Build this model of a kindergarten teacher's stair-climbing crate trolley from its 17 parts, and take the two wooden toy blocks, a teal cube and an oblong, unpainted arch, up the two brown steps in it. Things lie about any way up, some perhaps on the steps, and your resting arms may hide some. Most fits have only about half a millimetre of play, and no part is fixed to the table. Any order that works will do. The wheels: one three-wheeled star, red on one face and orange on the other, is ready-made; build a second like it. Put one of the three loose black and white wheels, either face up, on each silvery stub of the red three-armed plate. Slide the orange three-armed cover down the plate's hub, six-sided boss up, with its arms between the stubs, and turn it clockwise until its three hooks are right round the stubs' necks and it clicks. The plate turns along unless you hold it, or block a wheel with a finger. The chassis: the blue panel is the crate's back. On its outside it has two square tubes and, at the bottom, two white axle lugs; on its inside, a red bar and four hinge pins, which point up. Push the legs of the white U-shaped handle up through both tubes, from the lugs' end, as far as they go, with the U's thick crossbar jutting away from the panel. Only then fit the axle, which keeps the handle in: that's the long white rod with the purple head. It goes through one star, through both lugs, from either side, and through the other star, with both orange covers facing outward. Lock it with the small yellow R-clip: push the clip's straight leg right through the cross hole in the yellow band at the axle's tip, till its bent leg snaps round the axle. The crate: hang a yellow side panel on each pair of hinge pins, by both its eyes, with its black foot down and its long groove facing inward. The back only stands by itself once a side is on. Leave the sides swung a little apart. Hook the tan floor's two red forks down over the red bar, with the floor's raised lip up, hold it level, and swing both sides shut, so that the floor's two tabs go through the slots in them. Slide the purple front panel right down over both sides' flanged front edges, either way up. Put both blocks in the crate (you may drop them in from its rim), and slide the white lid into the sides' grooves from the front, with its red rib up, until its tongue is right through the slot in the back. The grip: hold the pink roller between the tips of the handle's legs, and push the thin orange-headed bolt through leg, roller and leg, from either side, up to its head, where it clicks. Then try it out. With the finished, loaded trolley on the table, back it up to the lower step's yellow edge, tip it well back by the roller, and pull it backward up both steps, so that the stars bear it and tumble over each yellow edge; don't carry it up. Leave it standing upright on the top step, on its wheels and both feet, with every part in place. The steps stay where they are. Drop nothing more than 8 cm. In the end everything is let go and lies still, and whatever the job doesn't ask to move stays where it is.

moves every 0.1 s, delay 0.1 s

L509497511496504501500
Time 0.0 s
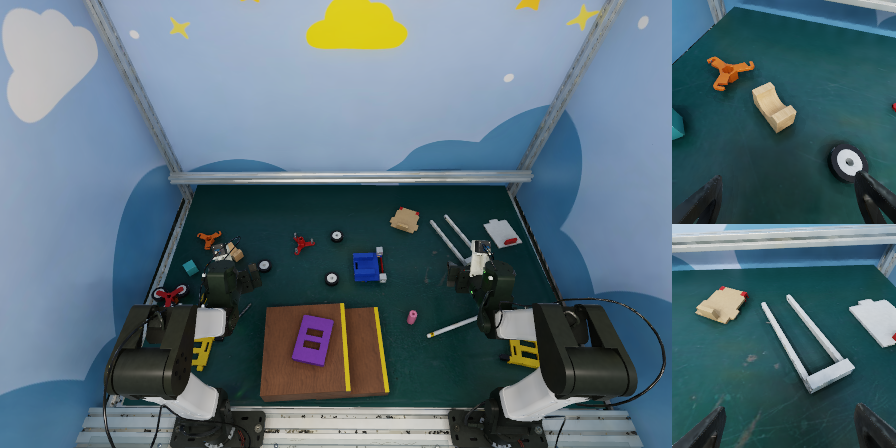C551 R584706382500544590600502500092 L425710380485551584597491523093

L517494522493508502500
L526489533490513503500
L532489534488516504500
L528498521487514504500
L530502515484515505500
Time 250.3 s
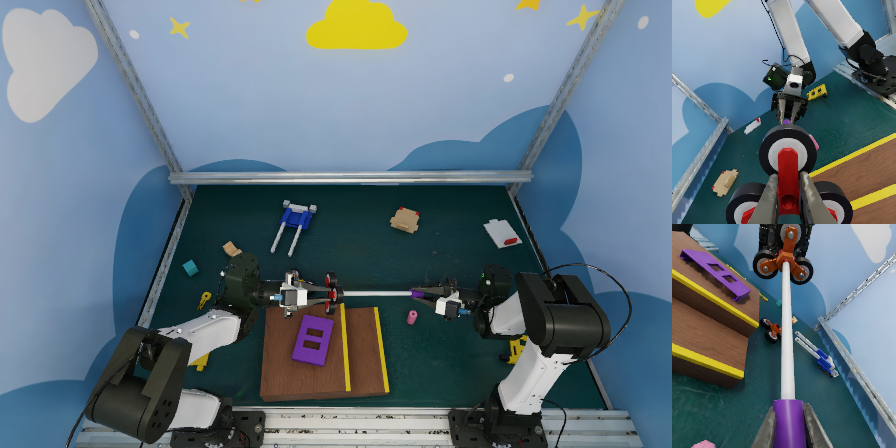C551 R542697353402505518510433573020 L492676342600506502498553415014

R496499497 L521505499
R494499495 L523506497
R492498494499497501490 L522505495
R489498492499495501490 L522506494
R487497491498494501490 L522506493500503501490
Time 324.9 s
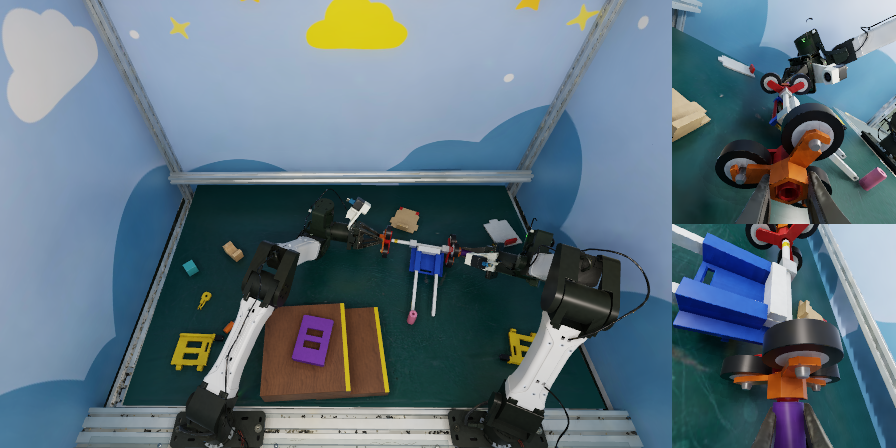C551 R586711394427539556516430569020 L529709404598503481485448416025

L508500499
L509500499
L510500499
L511499499
L511499499
L511498499
L510499499
L509499499
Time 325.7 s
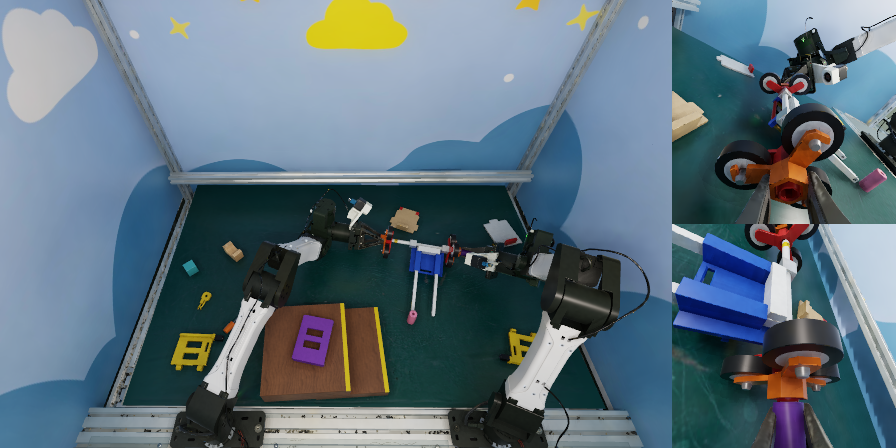C551 R586711394427539556516430569020 L530709404598503480485448416025

L509499499
L509500499
L509499499
L508499499
L505500500
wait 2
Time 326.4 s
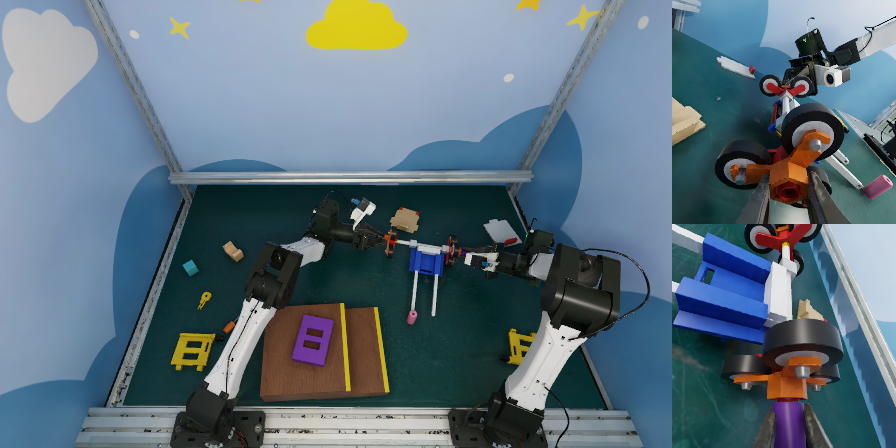C551 R586712394427539556516430569020 L532709403598503481486448416025

L498500501
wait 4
L502501500
L505501499
L508501499
L510501498
L512500497
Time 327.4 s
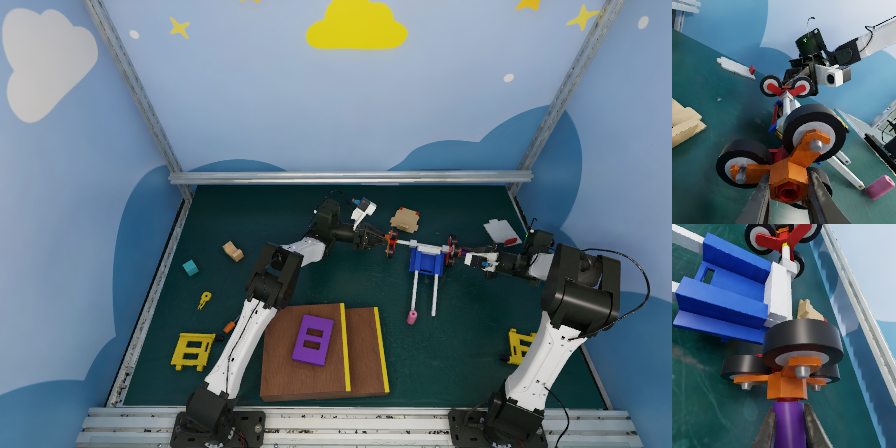C551 R586712394427539556516430569020 L533709404598503481485449415025

L514500497
L514500497
L514500498
L513500498
L513500498499500501490
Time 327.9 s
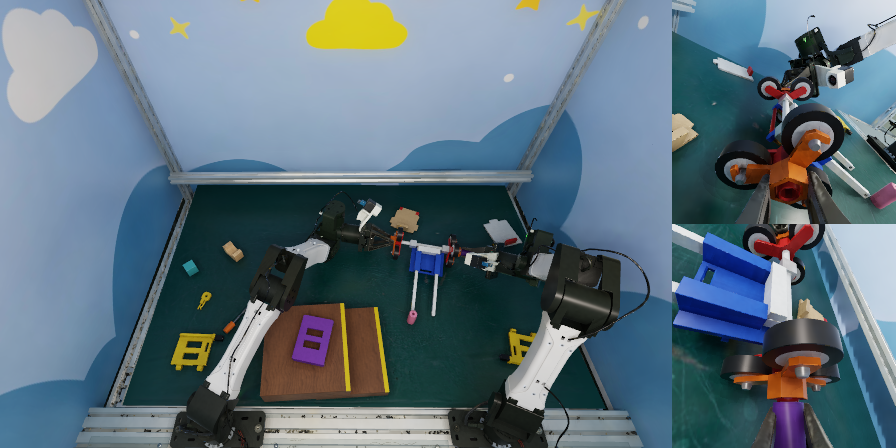C551 R586712394427539556516430569020 L537709403598503481485450415025

L510500498
L509500499
L509500499
L508500499
L509500498
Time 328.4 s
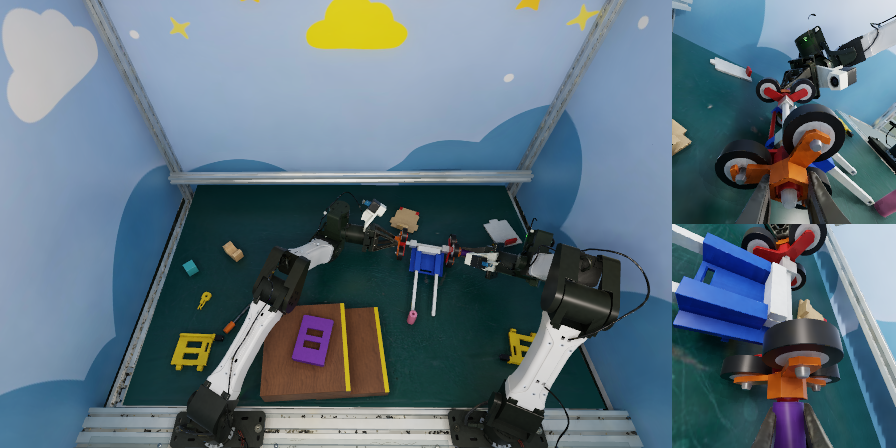C551 R586712394427539556516430569020 L540709402598503480485449415025

L510500498
L508500499
L506500499
L504500499
L503500500
